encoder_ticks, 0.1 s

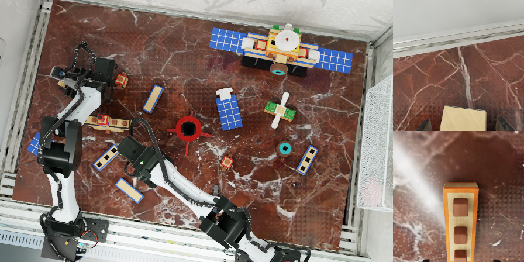R joints 61 128 108 -71 0 0, 211 74 66, 0 0 -100, 87 -49 0, 47. L joints -3 132 85 -27 -60 -73, 455 426 27, 18 86 -49, 98 -19 2, 49. Camera 126 -62 1361, 17 3 -98, 15 -99 0
2739,3504,3280,1244,2046,2051,47,2013,3551,3011,1737,1365,1216,49

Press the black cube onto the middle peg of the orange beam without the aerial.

2739,3504,3280,1244,2046,2051,48,2012,3560,3000,1750,1373,1224,41
